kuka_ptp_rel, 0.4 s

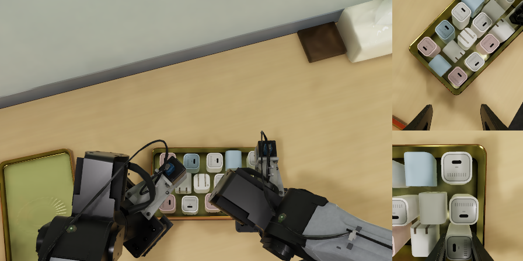R joints 42 80 38 -37 17 56, 210 -107 35, 32 -10 -94, -27 -96 0, 29. L joints -23 76 48 -43 15 36, 240 83 98, 19 -36 -91, -88 -48 0, 59. Camera 111 41 838, 31 -9 -95, -28 -96 0

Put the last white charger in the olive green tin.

R: PTP_REL {A1 0.14, A2 -0.60, A3 1.47, A4 -0.54, A5 0.09, A6 0.08}
R: GRIP(44.4)
L: GRIP(59.9)
